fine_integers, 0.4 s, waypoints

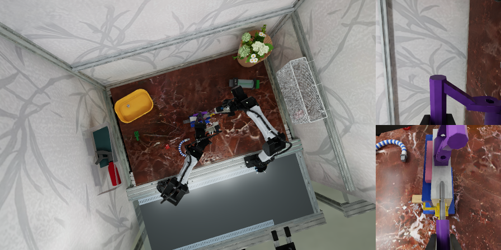R 373 -101 170, 1 73 -69, 100 -2 -1, 12. L 376 16 217, 94 -28 -20, -20 0 -98, 13. Camera 285 116 1378, 5 -1 -100, -27 -96 0
37325,-10058,17032,-17576,-17213,-7496,1242,37604,1624,21715,-12362,15608,-13415,1321

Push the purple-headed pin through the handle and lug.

37331,-10053,17039,-17554,-17200,-7512,600,37558,1620,20988,-12369,15753,-13222,0
